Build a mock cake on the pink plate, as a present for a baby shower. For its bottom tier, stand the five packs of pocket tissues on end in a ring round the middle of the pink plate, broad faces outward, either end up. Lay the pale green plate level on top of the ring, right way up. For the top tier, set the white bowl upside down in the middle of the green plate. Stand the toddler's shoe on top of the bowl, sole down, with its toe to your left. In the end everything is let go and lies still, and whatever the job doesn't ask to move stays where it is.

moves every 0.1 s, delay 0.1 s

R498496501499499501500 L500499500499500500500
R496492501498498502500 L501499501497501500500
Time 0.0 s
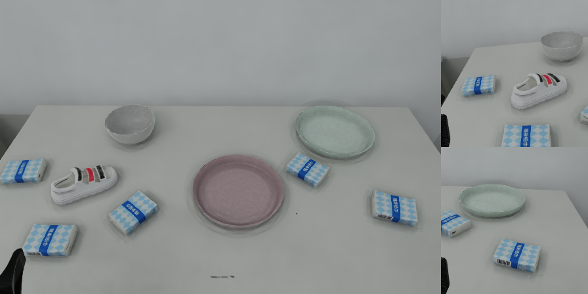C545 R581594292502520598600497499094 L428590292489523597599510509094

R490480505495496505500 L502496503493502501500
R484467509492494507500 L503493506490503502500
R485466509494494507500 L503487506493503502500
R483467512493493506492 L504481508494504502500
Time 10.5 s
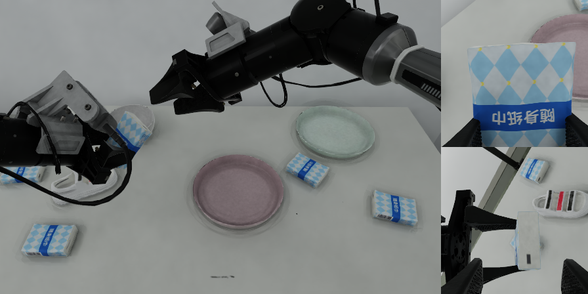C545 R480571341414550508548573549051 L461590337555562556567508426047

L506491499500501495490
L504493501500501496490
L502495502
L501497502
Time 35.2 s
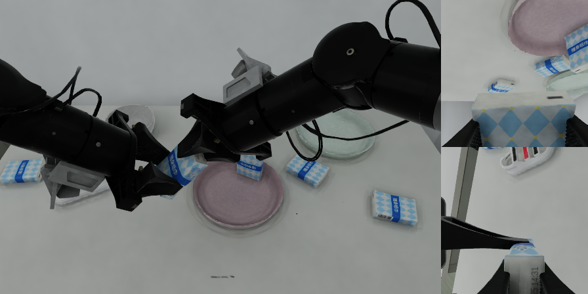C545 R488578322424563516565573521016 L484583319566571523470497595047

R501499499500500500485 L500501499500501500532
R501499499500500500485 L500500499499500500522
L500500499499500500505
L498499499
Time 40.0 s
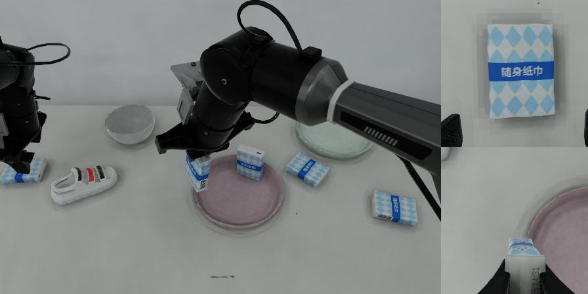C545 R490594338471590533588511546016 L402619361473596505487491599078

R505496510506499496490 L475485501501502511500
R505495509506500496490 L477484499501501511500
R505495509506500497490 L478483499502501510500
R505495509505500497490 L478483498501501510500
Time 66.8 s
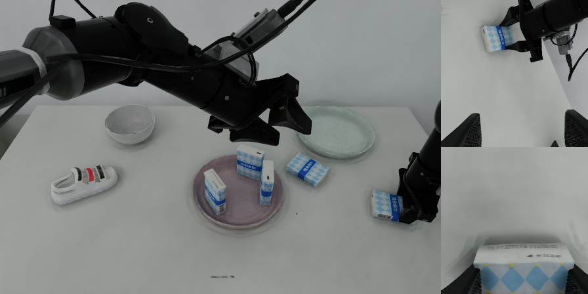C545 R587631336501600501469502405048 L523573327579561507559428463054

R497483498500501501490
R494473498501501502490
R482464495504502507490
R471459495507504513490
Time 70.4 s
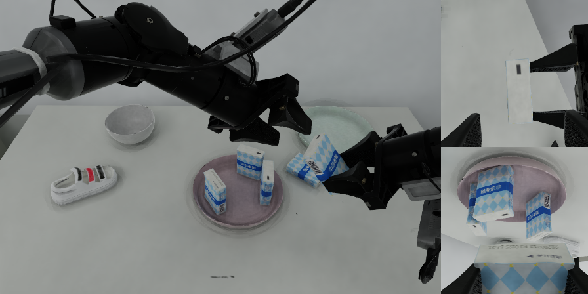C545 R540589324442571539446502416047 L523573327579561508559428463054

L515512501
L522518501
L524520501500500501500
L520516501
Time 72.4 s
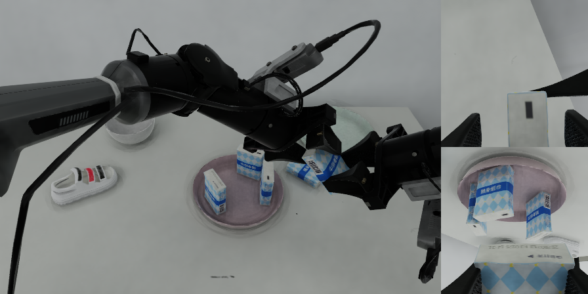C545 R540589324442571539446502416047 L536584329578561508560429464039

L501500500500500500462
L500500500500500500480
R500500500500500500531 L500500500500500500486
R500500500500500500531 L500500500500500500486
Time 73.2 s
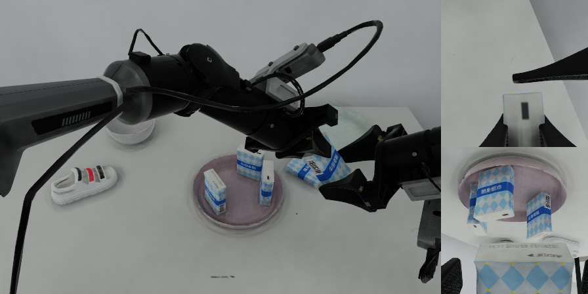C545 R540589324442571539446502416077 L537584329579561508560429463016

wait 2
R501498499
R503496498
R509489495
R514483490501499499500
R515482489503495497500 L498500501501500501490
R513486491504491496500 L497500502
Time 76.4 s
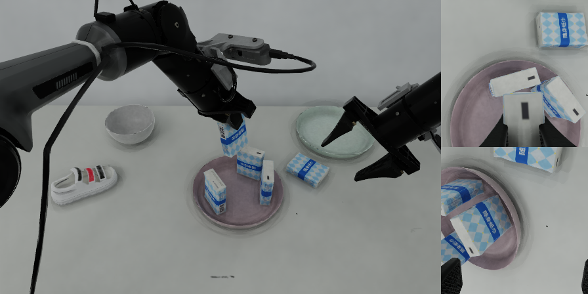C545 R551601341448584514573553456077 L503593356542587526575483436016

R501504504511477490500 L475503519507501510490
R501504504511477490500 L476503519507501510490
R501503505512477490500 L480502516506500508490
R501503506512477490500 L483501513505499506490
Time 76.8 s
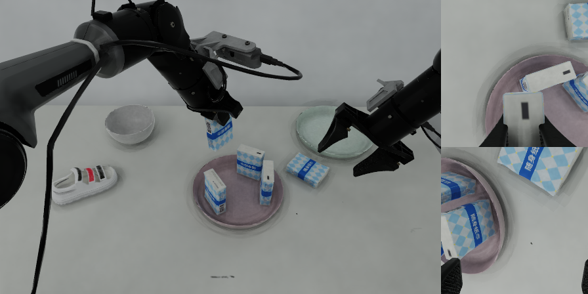C545 R552604343452587511585549480077 L498594361536589530574493433016

R502503506513477490500 L486500510504499505490
R502502507513477490500 L487499510504499504490
R503502509513477490500 L489498509504499503490
R503501510514477490500 L490498508503499503490
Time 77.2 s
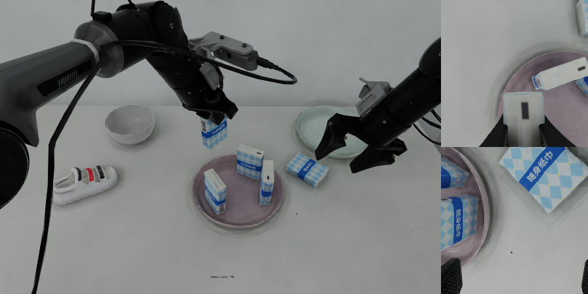C545 R552607346457590510590543506077 L497595361534589531574495433016

R503501510514477490500 L491498507503499503490
R503501510514478489500 L491498507503499502490
R503500511514478489500 L490498506503499502490
R503500511515478489500 L491498506503499502490
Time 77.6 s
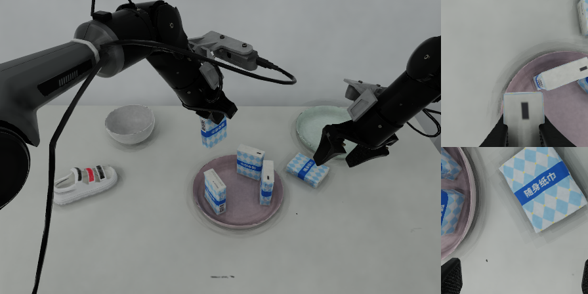C545 R553611349462592510589533532077 L497595362534589531573496432016

R503499511515477490500 L493498505503498502490
R503499512515477490500 L495498504
R502497508511484492500 L497498502
R502495508511486492500 L499498501
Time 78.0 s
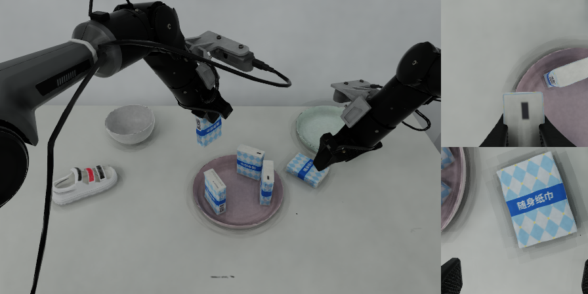C545 R554614352466593513581522554077 L494595363531589533574499432016

R503494508511486492500 L500497500
R503495509511486492500 L500498500
R503495509511485492500
R503495509511485492500
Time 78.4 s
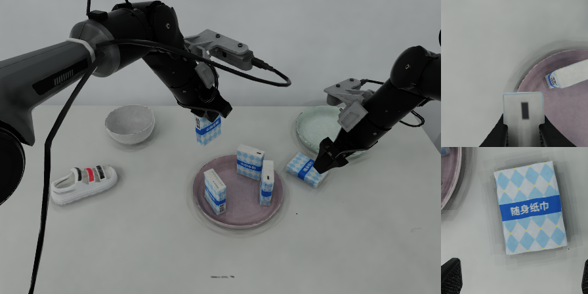C545 R554615354469594515574514566077 L494595363531589534574499433016

R502494508510487493500
R502492507509490495500
R502491505508493496500
R501490504507495496500
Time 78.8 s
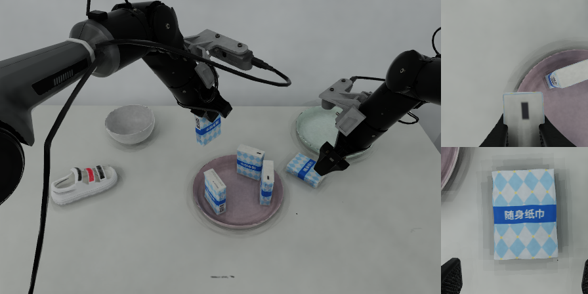C545 R555616356471594517567507574077 L494595363531589534574499433016

R501490502505497497500
R501490501504498497500
R501490501504498497500
R501490501504498497500
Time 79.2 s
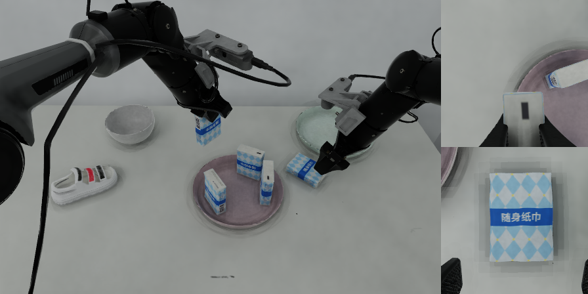C545 R555617356472594518566506575078 L494595363531589534574499433016

R501490501504498498500
R501491501503499499500
R501494500
R501498500
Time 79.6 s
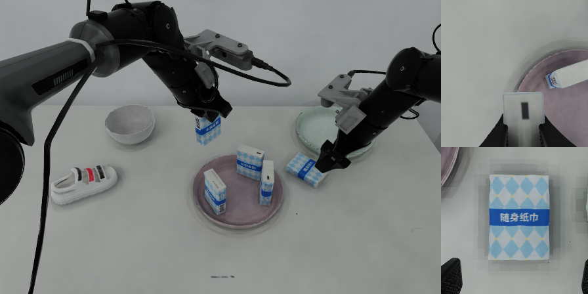C545 R555614357473594520565503576078 L494595363531589534574499433016

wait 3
R499502500 L501503500
R499504501 L501505499
R496511503 L502515496501500499490
R494519505 L503524493
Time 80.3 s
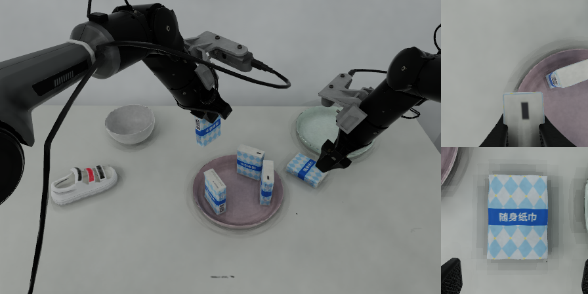C545 R555614357473594521565502576078 L494596363531589534575499434016

R492528507 L507532491
R491536507 L511535491501501498490
R491535507 L513535491
R491531506 L513534493
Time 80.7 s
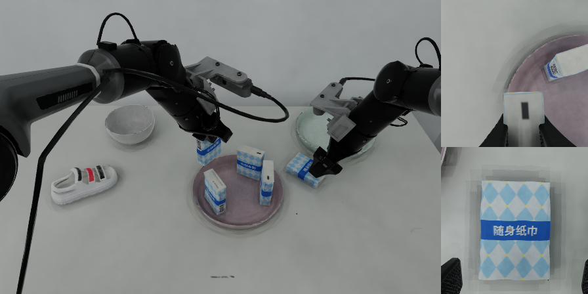C545 R553623359474594521564501577078 L495608359531588535575499434016

R493524505 L511529495
R494518504 L509527496
R496512502 L506522497
R496508501 L505517497
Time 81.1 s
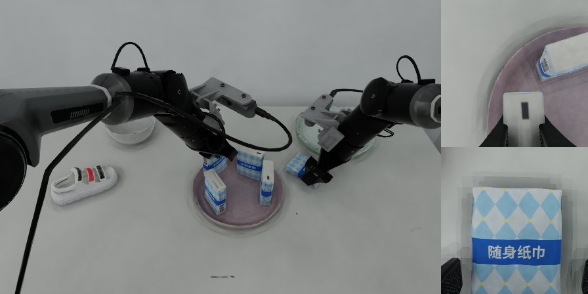C545 R551629361474594521564501577078 L497615358532587536575499434016

R497506500 L504512498
R497505500 L504509498
R498504500 L503508498
R498504499 L503508498
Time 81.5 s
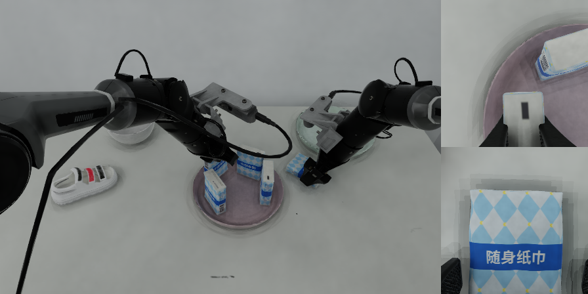C545 R551630361474594521564501577078 L497616358533587537575499434016

R498504499499501501460 L503509498
R498504500499501501460 L502507498
R499503500499500501465 L502505499
R499502499499500501481 L501503499
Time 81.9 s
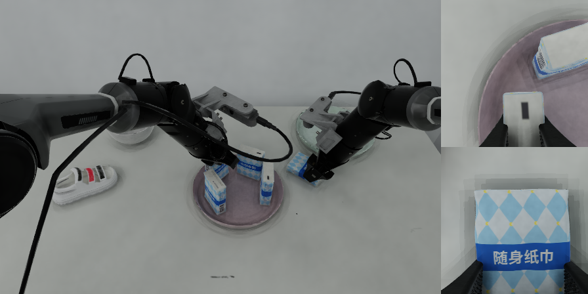C545 R550630361473594521564501576048 L498618357533588535575499434016

R499500499500500501481 L500503500
R499497500500500500481 L500503500
R500493499 L500503500
R500489499 L500503500
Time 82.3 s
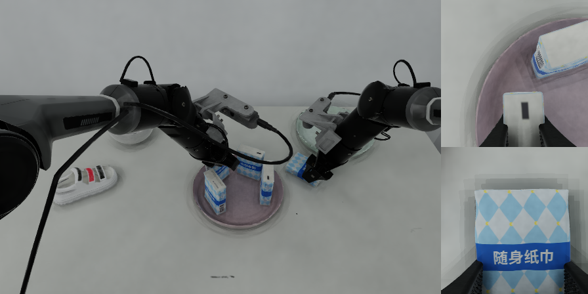C545 R550630361473594521564502577048 L498619357533588535575499434016

R500482498501500501490 L500502500500500500540
R499476497 L500501500500500500540
R497468494504498503490 L500501500500500500538
R494464490506498506490 L500501500500500500518
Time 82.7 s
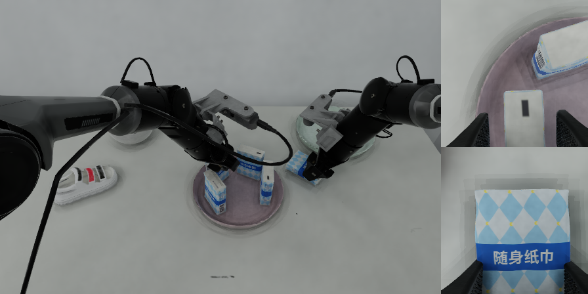C545 R550626360471593521564502577048 L498619358533587536575499434057

R492462486508497508490 L499498500500500500505
R491463484509496508490 L499496499
R493463485511497509490 L500485499
R493463485512498510490 L500475499
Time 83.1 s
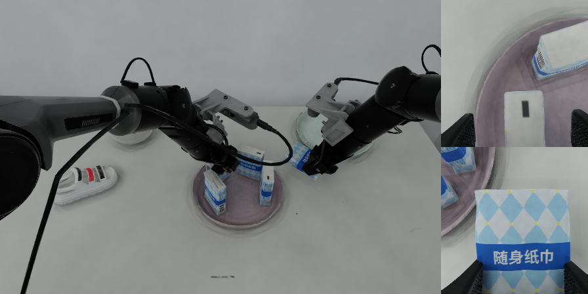C545 R546615354462589527560502580048 L498619357533588535575499433061

R493463485512498511490 L501462496499500499500
R493463485511498511490 L502452495498500497500
R492464484511498511490 L505449489495499492500
R492465484511498511490 L508449483493498487500
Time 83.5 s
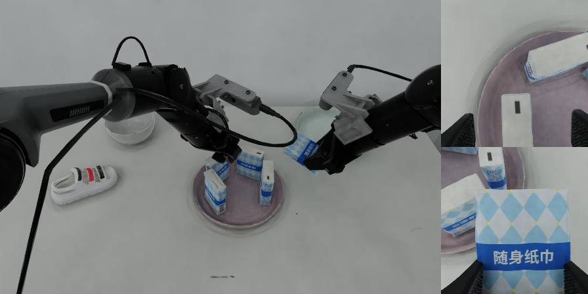C545 R543604348451580535557498582048 L500607356535587533574496433061

R491466484511498511490 L511449477490497482500
R491466484511498511490 L513449475488497480500
R491466483510498512490 L514448474488498479495
R490466483510497513490 L514448474487498478495
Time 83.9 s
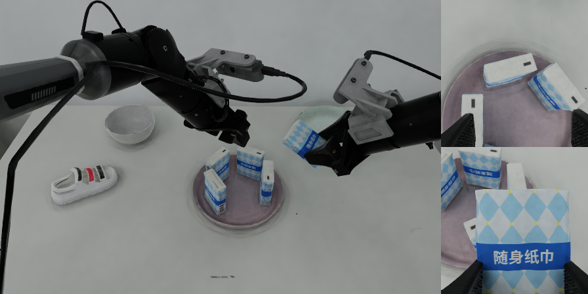C545 R540593342442569543554493584048 L505592349551582526574474437060

R489466482509497513490 L515448473487498478495
R488467482509496513490 L516447472486498477500
R488471483507496512490 L515450473487498478500
R489477486505496511490 L513455475488499481500
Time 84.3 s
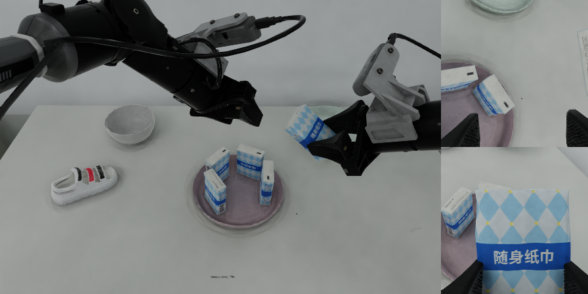C545 R537583337435557550553487584048 L510577342568571520567452444056

R491482488503497510490 L511463478489499484500
R493488492501498508490 L508476483491500488500
R493491494500498507490 L507481486491500490495
R493492495499498507490 L506483486491501490495
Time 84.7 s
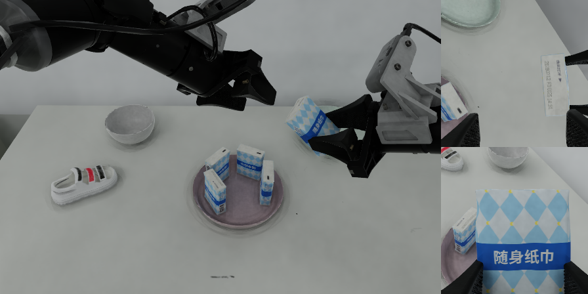C545 R536578334432551552553485584047 L512568338575563518562441449053

R493493495499497507490 L506484486491501491500
R493494495499497507490 L505484486492501491500
R494494495499497507490 L505486487493501492500
R494495496498498506490 L504487488493502493500
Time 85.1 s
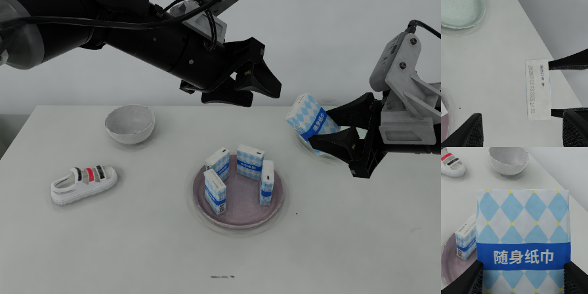C545 R536577333430549553552484584047 L514564336579559516559435451051

R494495496498498506490 L504489490494502494500
R494495496498498507490 L504489489493502493500
R493494495499498507490 L505487489493501493500
R493494496498498507490 L504489490494501493500
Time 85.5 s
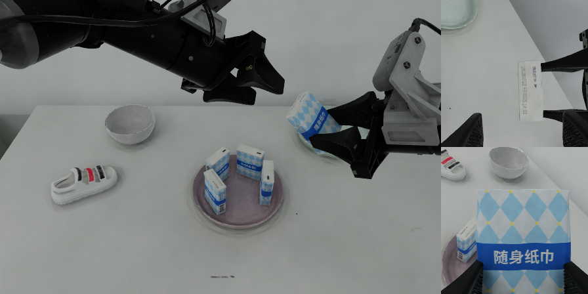C545 R536576333430547553552483584047 L515561335581557516557432453051

R494495497498497506490 L503492491494502495500
R494497498497497506490 L502495493495502496500
R494498498497498506490 L502495494495502496500
R494498499497498505490 L502495494495502496500
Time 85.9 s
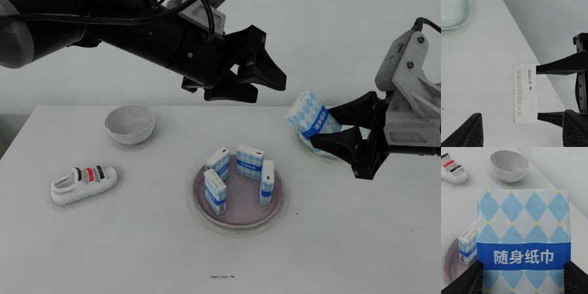C545 R536575332429546553552483584047 L515561334582556516556431454051

R494498499497498505490 L502495494495502496500
R495498499498498504490 L502496495496502497500
R497499500498499503490 L501498497498501498500
R499500502 L501499499
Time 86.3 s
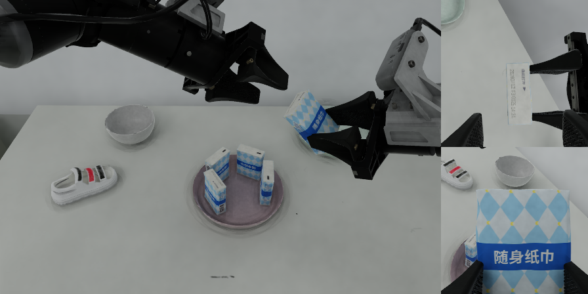C545 R534574331427545551551486585047 L515560332583554512553428456051

hold
hold
hold
hold
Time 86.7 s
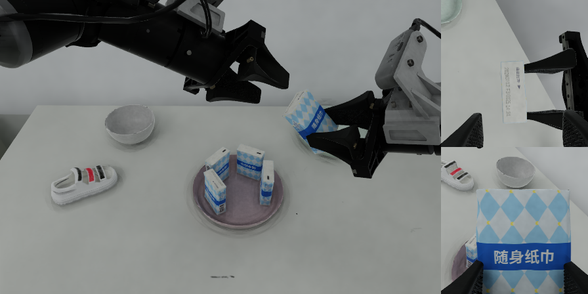C545 R534574332427545551551487585047 L515559332584553512553427456051

hold
L502501500
L503503501
L509507502
L514512505500499500500
L521517506
L526519507
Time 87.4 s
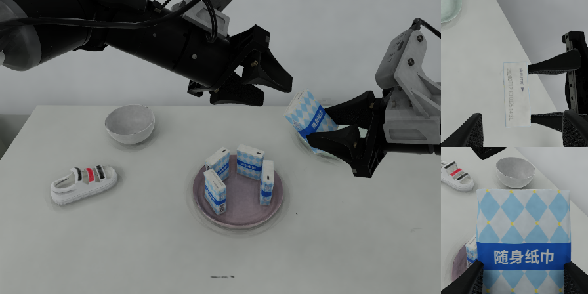C545 R534574332427545551551487585047 L518562333584554512553427456051

L527518506
L526516506
L521510505
L517505504
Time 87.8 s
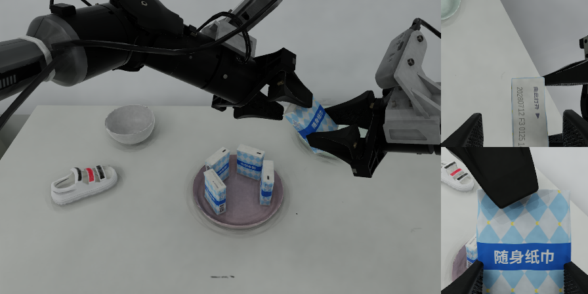C545 R534574332427545551551487585047 L526569335583554511553427458051

L511501502
L507498502
L504497501
L503496501
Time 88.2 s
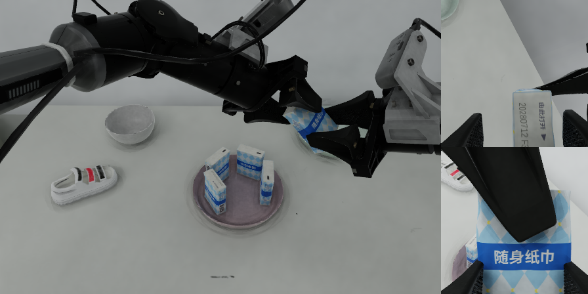C545 R534574332427545551551487585047 L528570335583554512553427458051

L503496501
L503497500
L502498500502499499460
L501499500501499500460
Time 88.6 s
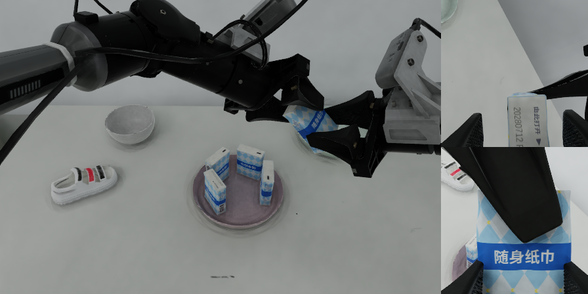C545 R534574332427545551551487585047 L529570335584553513553427457037

L500499500500499500464
L499500499500500500482
R500500500501500500531 L499500499500500500485
R499500500500500500531 L499500499500500500486
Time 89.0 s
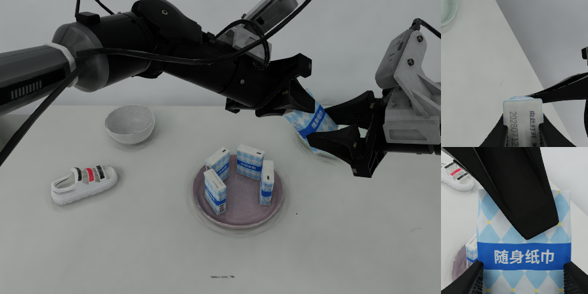C545 R534575332426545551551487585055 L529570336584553513553427457015

R500500499500500500522 L499500499500500500485
R500500499500500500505
R502499498 L499498500
R504498497 L500498500
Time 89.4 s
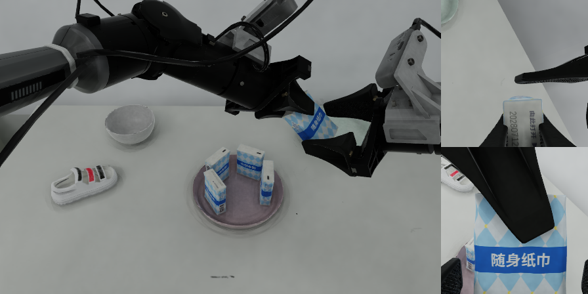C545 R534574332426544551552488585077 L529570335584553513553427457016

R511494492
R517490487
R521495489500499495500 L499501500501501501490
R522502492500498491500 L499502499502502502490
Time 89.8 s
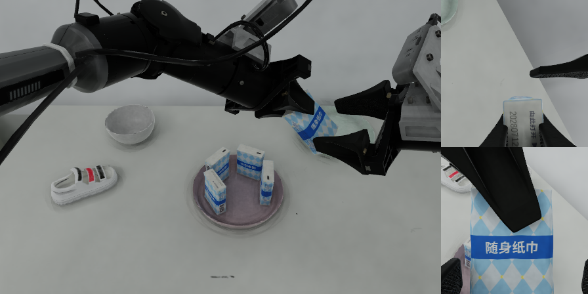C545 R539572330427544552552487584077 L529570335584553513553427457016

R523513504500497485494 L496507498505506505490
R523520514500496481494 L493511497508509508490
R523528522500496478492 L491516495511513511490
R524533526499496477495 L489519496513515513490
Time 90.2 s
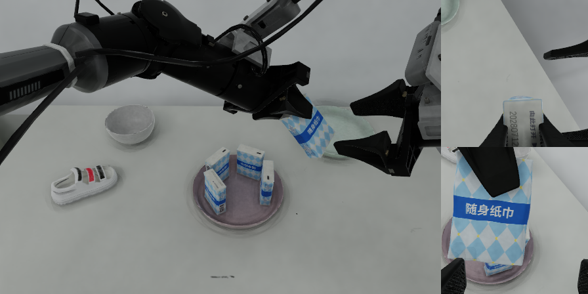C545 R546576333433556548544478587070 L528572334581557511554434447016

R525534528500497476493 L488522497513515515490
R525533529501497475495 L487524497513515515490
R526532530502497474493 L487526498513515515490
R525531530502497474495 L488526497513516515490
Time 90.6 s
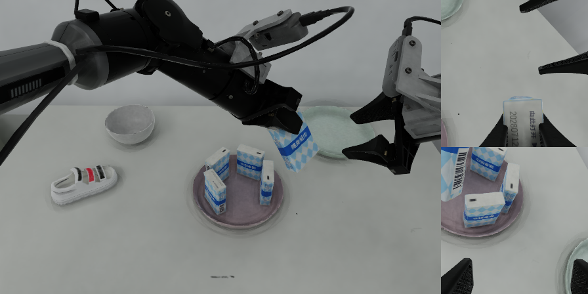C545 R553587341446572543532471590061 L524577332574567507551451429016

R526530530503497474493 L488526497513516516490
R527528531504497474495 L488526496513516516490
R528526532505497474493 L489525496513516516490
R528524533505497474495 L489526496512516516490
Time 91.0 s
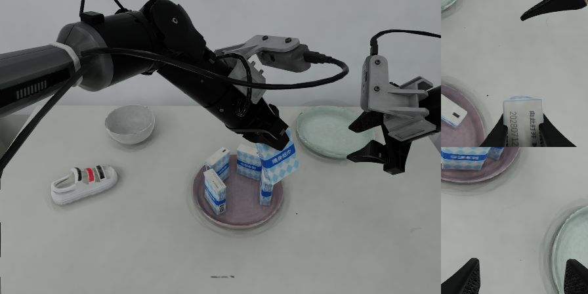C545 R559598349463585538519466592053 L520583331564576507543471415016

R521513525506498481500 L492521497508511512490
R519509523507498482495 L492521497507510511490
R518507523507497482500 L491521498506509511490
R519506525508497482500 L491521498507509511490
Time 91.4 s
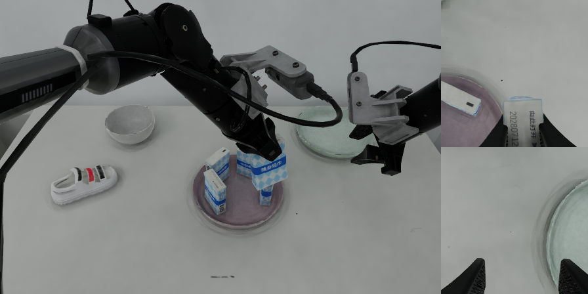C545 R564606354477590536510466593046 L517587330557582507534484407016

R516501521508498485500 L493518498505507509490
R514498520508498487500 L494517498504506508490
R513495520509497488500 L494514500504505507490
R512494520509497488500 L494513501504505506490
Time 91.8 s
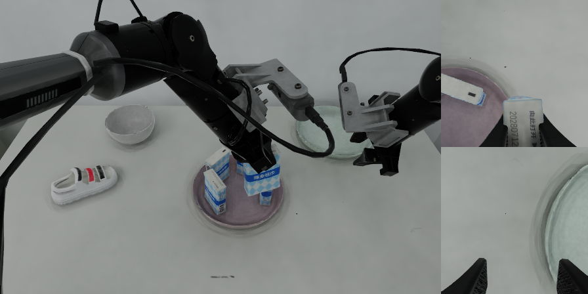C545 R567611357485593534505466594046 L516590329552585507528491404016

R512493519509497489500 L494513501504504506490
R511492518509497489500 L494512501504504506490
R510491518510497490500 L495511502504503506490
R509490518510496490500 L495509502504503505490
